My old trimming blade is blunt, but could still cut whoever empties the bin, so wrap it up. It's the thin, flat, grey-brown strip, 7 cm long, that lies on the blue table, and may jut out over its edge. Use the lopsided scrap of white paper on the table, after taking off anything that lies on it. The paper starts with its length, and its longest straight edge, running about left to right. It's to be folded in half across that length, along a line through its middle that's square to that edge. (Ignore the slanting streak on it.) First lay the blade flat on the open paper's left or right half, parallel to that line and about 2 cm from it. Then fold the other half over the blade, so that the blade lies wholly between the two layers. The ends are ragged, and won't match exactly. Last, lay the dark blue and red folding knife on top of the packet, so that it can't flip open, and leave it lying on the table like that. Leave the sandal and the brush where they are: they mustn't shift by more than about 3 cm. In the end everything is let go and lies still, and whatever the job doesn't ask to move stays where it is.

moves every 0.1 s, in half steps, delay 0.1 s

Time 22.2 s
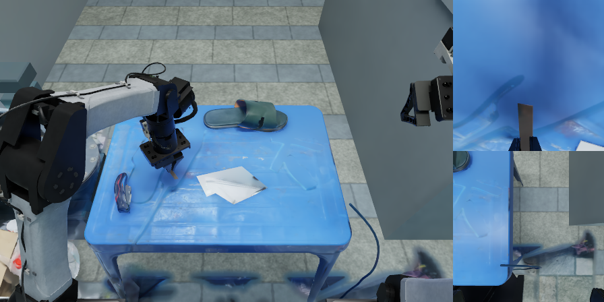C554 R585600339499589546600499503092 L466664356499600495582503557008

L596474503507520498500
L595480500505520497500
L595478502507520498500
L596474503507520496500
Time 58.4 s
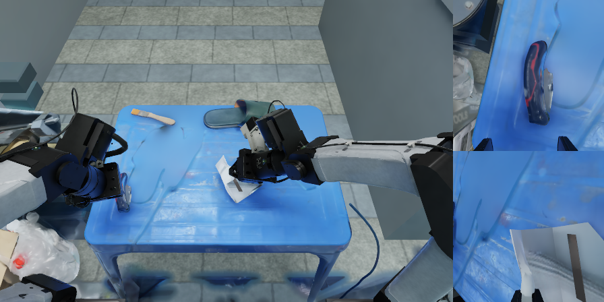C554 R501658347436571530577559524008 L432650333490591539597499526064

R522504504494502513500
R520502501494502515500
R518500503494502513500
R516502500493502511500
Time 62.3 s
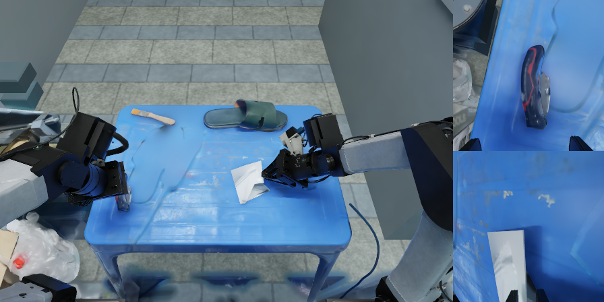C554 R521670352431568524571571503025 L433651338491590542596497526065

R521480491 L491560518493494504500
R543462485 L491564525493494502500
R543454487 L491560518493492502500
R547446486511496497500 L489558501491494504500
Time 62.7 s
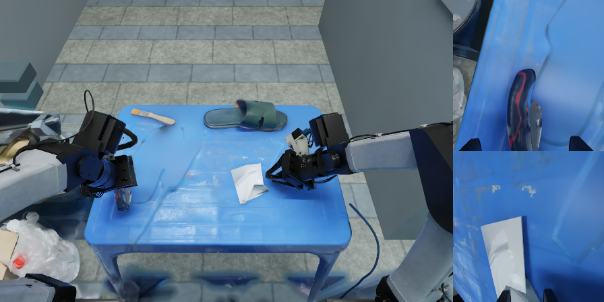C554 R527666351432570524571570498025 L434659344490591541596498528065

R555454473508494492500 L490552497495496503500
R562456475509494488500 L489554495495496503500
R566454478512494485500 L487556488493496502500
R570454479513494483500 L487556486493496502500
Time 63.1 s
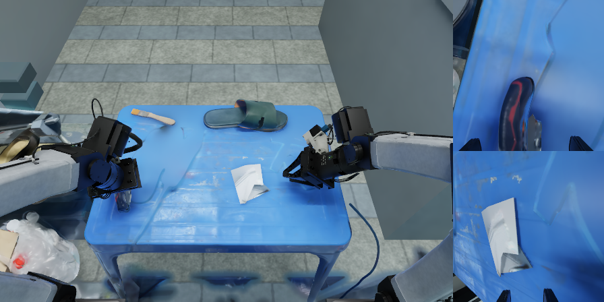C554 R537661345436574521575566496025 L434665345490590541596498529065

R574452487516494479500 L488556484493496502500
R551462501519494482500 L488542482493496502500
R552464499519494482500 L488530482493498502500
R563466488514494479500 L489518487
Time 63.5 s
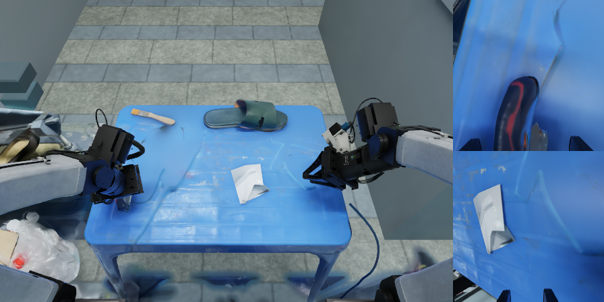C554 R546656342440577521579562498025 L434670345489591540596498529065

R574460487512496478500 L489516487
R554466498515494481500 L489518487495498503500
R546472500515494481500 L489518487495498503500
R543476495511494482500 L492514490
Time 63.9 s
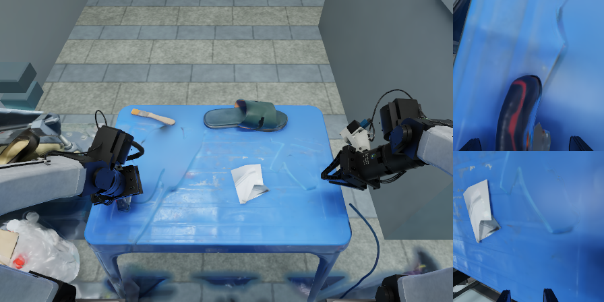C554 R555651339446581522583556498025 L433671344489591540595499530065

R543476493510496484500 L495506495
R538476498510496484500 L496502499
R532480496510496486500
R527482499509496488500
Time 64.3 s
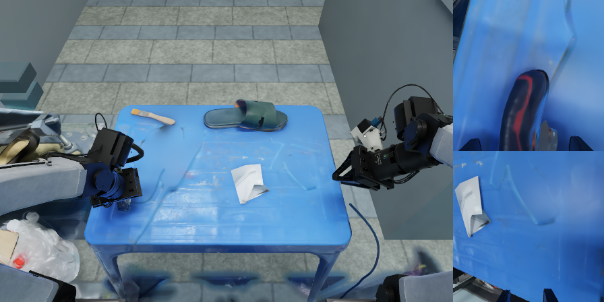C554 R561649337450583523585552499025 L433672343489592539595499530065

R525484498507496489500
R523484498507496489500
R523484498507498489500
R521484497507498489500
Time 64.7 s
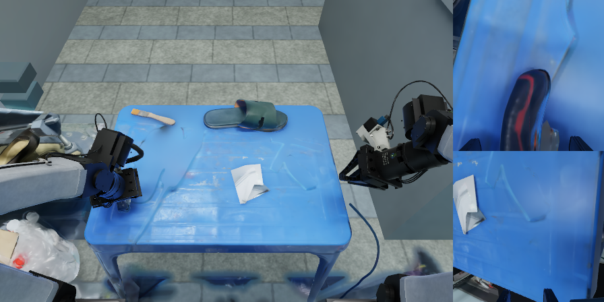C554 R564648336451584523587550500025 L433672343488592539595499530065

R516486500507498489500
R512488501506498491500
R508492500506498493500
R508492500506498493500
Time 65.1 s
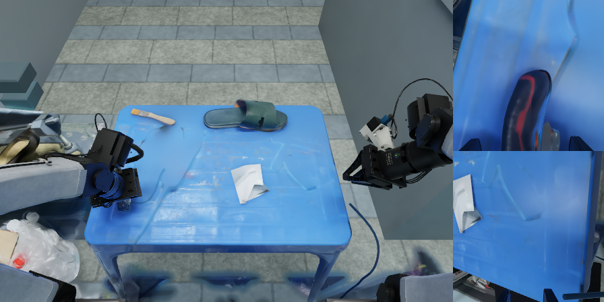C554 R565647336453585523587549500025 L432672343488591539595500530065

R506492502506498493500
R506492502505498495500
R506492502
R504496501
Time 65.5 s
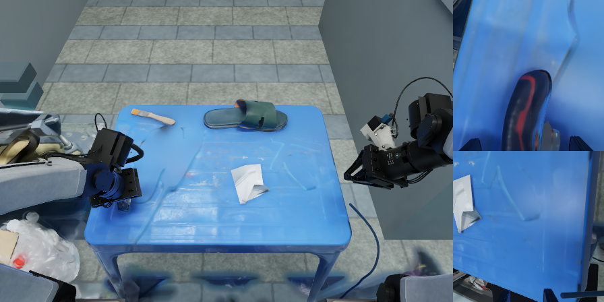C554 R565646336454585524588547502025 L432672343488591539595500530065

hold
hold
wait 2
L500500500500500500494
L500500500500500500494
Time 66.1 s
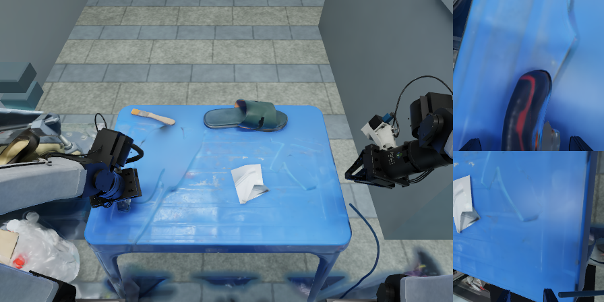C554 R566646336454585525588547503025 L432672343488591539595500530063

L500500500500500500489
L500500500500500500489
L500500500500500500489
L500500500500500500489
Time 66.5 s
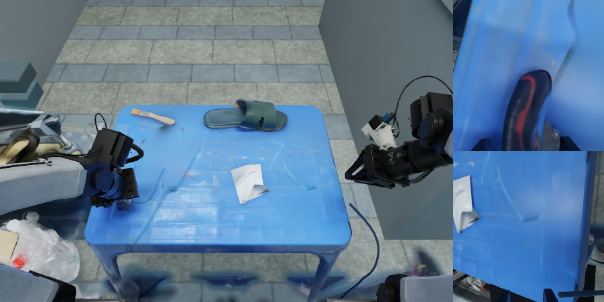C554 R566646336454585525588547503025 L432672343488591539595500530048

L500500500500500500489
L501500498500500500489
L501500498500500500489
L501500498500500500489
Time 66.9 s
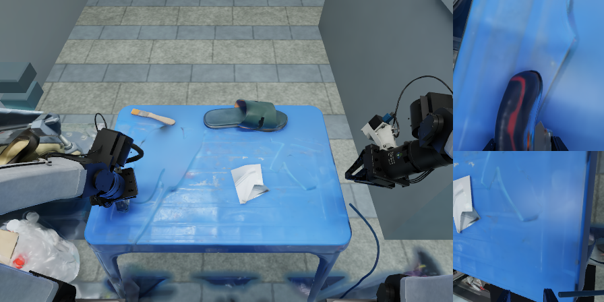C554 R566646336454585525588547503025 L432672344488591539595500530038

L501500498500500500494
L501500498500500500494
L501500498500500500494
L501500498500500500504
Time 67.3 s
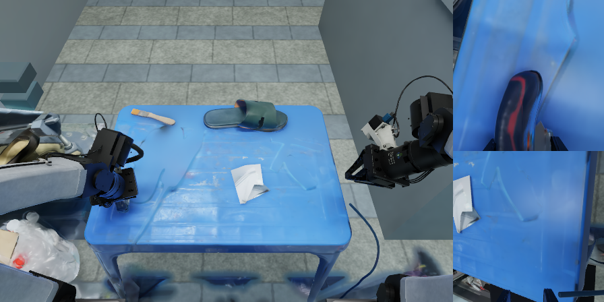C554 R566646336454585525588547503025 L432672344488591539595500530037

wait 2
L519462499
L539426500
L569404514
L593390546519498493500
L603410550521496491500
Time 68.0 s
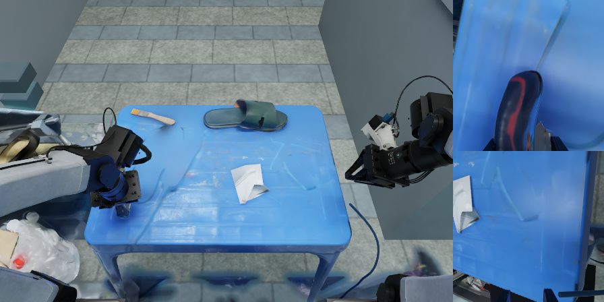C554 R566646336454585525588547503025 L439664339486594532596505527038

L599440539517494492500
L589464530512492495500
L588472526509492496500
L594470527512492495500
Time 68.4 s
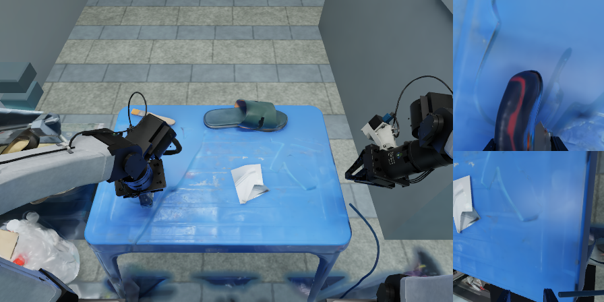C554 R566646336454585525588547503025 L453660341487593534596504527037

L596468528512494493500
L599470526510494492500
L599470526510494494500
L599472524510494494500
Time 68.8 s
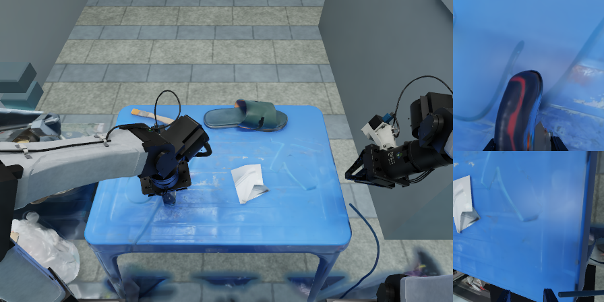C554 R566646336454585525588547503025 L467660343487593535596504526037

L600472522510496494500
L602472523510496494500
L600474522510496492500
L602474521510496492500
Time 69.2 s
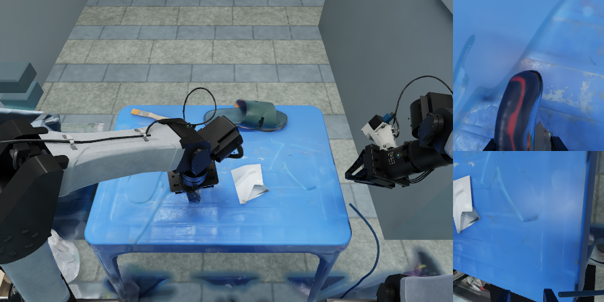C554 R566646336454585525588547503025 L481659344487592536596503526037

L601474518510496494500
L597476517508498494500
L574476516508498492500
L562476515508498492500
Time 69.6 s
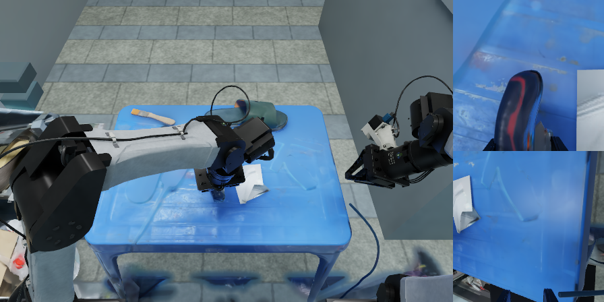C554 R566646336454585525588547503025 L494659345487592536597503526037

L559476513508498494500
L561478512508498494500
L555480511507498496500
L547480510507498496500
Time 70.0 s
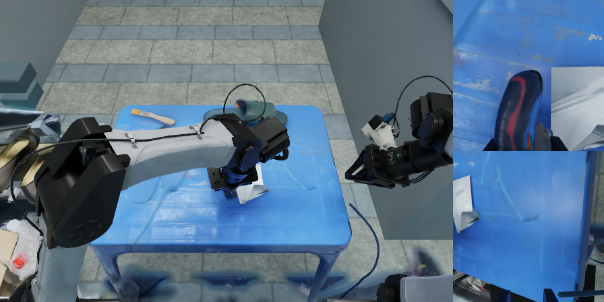C554 R566646336454585525588547503025 L500659345487592537596503527037

L543478511508500494500
L541478511508500494500
L539478508505500495500
L539480508505500495500
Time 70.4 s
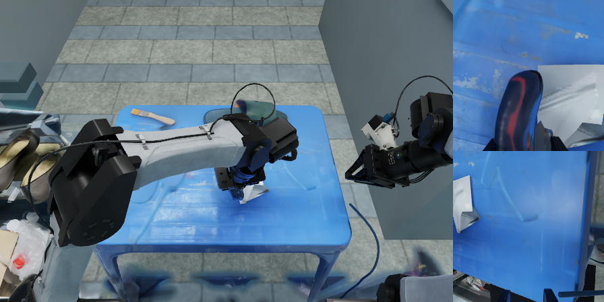C554 R566646336454585525588547503025 L503658346487592537596503527037

L537480508507500496500
L531480508507500496500
L527480507507500496500
L523480508505500495500
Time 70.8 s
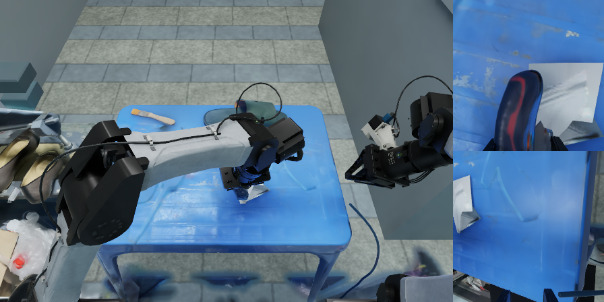C554 R566646336454585525588547503025 L505659346487592537596503527037

L523480508505500495500
L523480508505500495500
L521482508505500495500
L517486505505500495500
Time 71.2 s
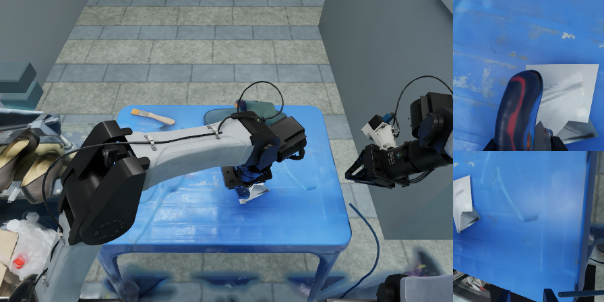C554 R566646336454585525588547503025 L507657347488592538596501527037

L510492503
L504494501
L501496502
hold
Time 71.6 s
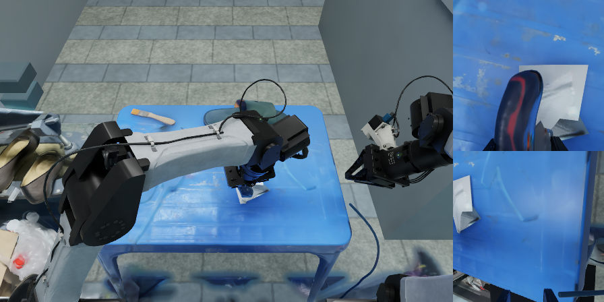C554 R566646336454585525588547503025 L508656347489591539596500527037

hold
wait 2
L512518516
L523534529500502500500
L523540531
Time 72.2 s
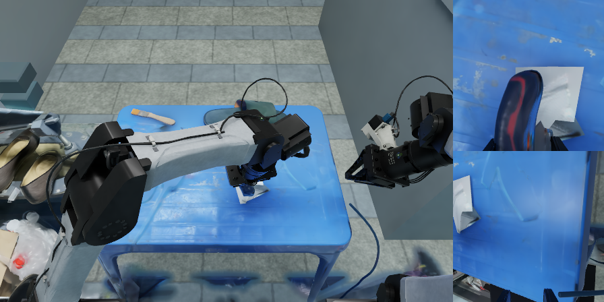C554 R566646336454585525588547503025 L510658348489591540596500527037

L515542529
L514532526
L512524526
L506520524
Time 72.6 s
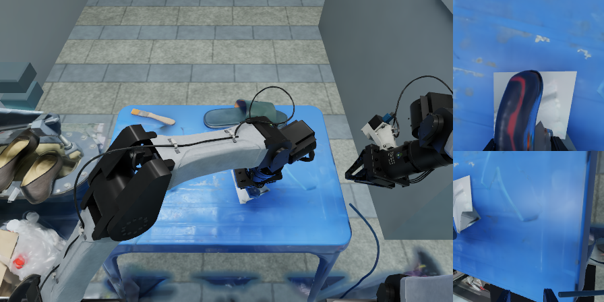C554 R566646336454585525588547503025 L514664350489591539597501526037

L499520520
L495518517
L494520515
L491524512
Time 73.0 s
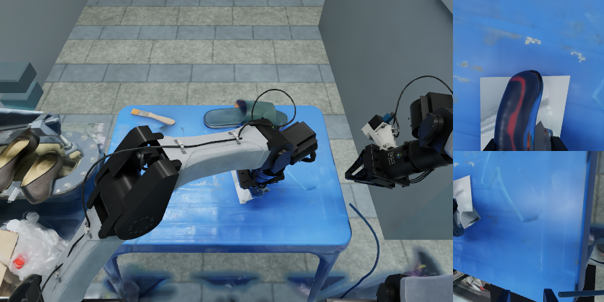C554 R566646336454585525588547503025 L515666352490591540597499526037

L487530509
L483528508
L480526505497502505500
L478524505494502507500
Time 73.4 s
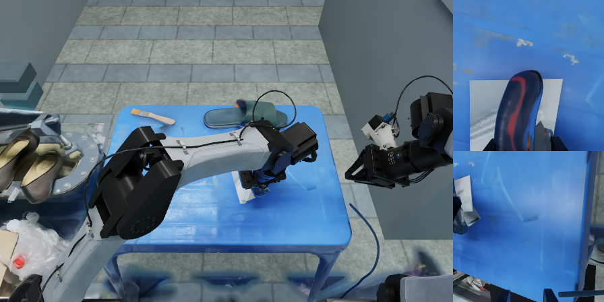C554 R566646336454585525588547503025 L516667353492591541597497525037

L477524502494500507500
L477522502494500507500
L477522502494500507500
L479520501495500505500
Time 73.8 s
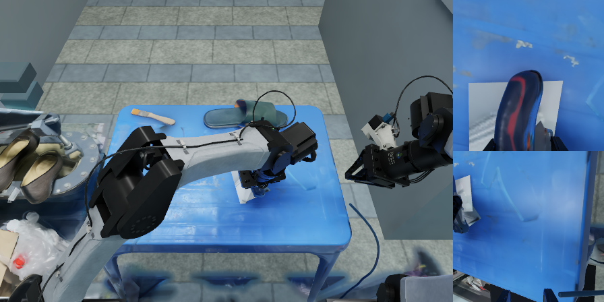C554 R566646336454585525588547503025 L515668353491591541597498525037

L486514498
L493510496
L495508497
L495506497
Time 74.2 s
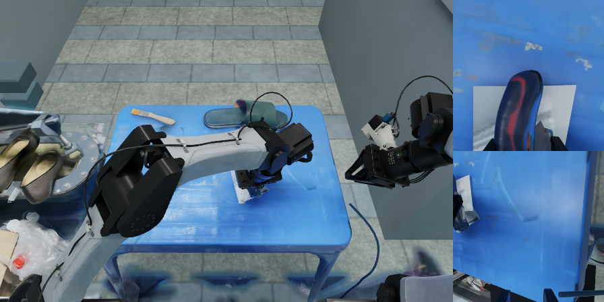C554 R566646336454585525588547503025 L514669353490591540597500525037

L497504497
L497502497
hold
hold
L499500498500500500523
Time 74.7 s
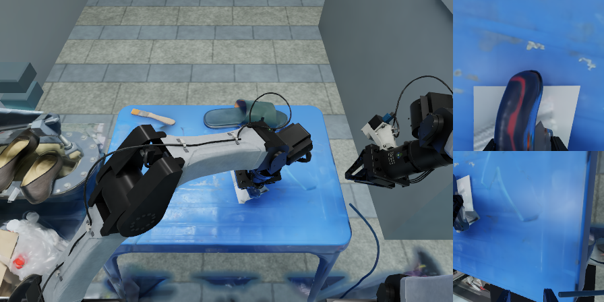C554 R566646336454585525588547503025 L514670353490591540597500525037

L501500498500500500523
L502496499500500500514
L512490501
L514488504
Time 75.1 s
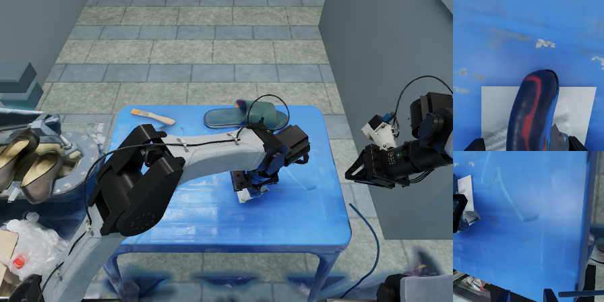C554 R566646336454585525588547503025 L512671353488591539597502525059

L514488504
L514490504
L512492503
L503452497
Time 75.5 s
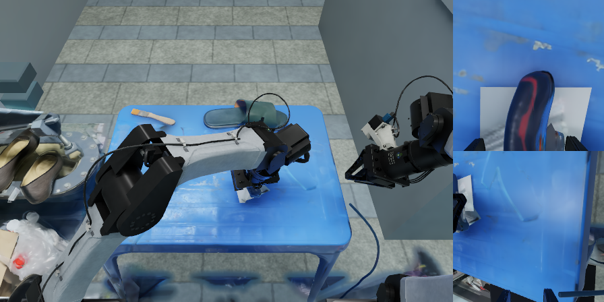C554 R566646336454585525588547503025 L513670353489591539597501525059

L496412491
L474404489503500495500
L457406491507500489500
L438420485506500491500
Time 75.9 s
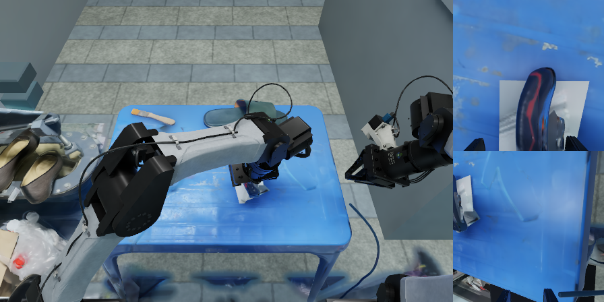C554 R566646336454585525588547503025 L509660351488592538597503525059

L423446486
L412468487
L411476485
L433478486
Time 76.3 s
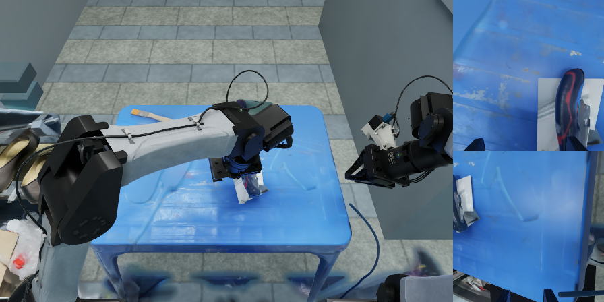C554 R566646336454585525588547503025 L497653349489591539597501526059

L443478489
L449482489
L447486488
L455486492
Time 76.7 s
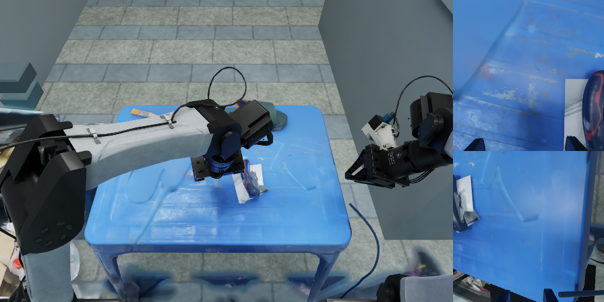C554 R566646336454585525588547503025 L490650347489591539597501526059

L461488492
L467490493
L469492492
L471494492
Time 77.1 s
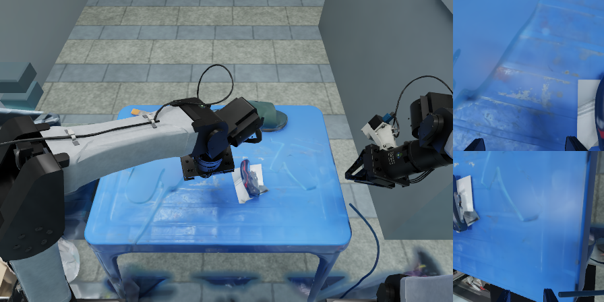C554 R566646336454585525588547503025 L486648347489591539597501525059

L471494492
L470494494
L476494496
L483496495
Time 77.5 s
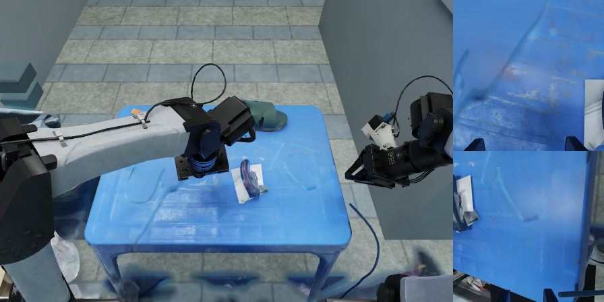C554 R566646336454585525588547503025 L483647346489591539597501525059

L485498494
L485500494
L487498494
L487498494
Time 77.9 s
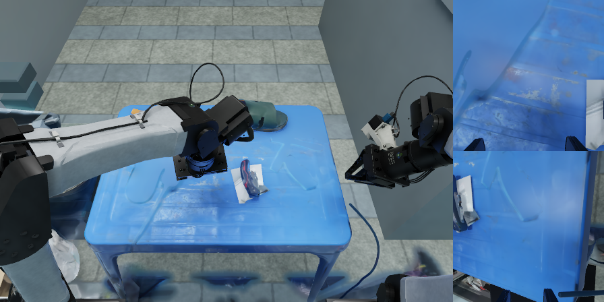C554 R566646336454585525588547503025 L482647346489591539597501525059

L490498497
L494500498
hold
hold
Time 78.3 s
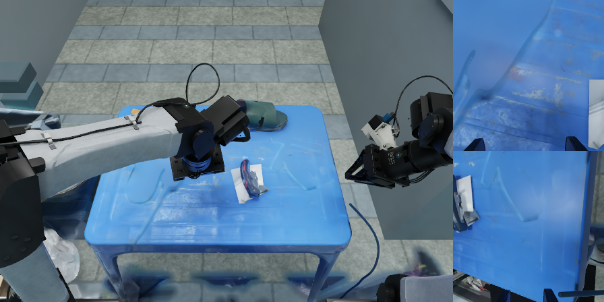C554 R566646336454585525588547503025 L481647346490591539597500525059

hold
hold
hold
hold
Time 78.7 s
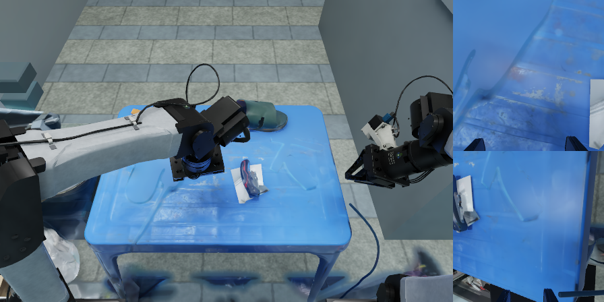C554 R566646336454585525588547503025 L481647346490591539597500525059

hold
hold
hold
hold
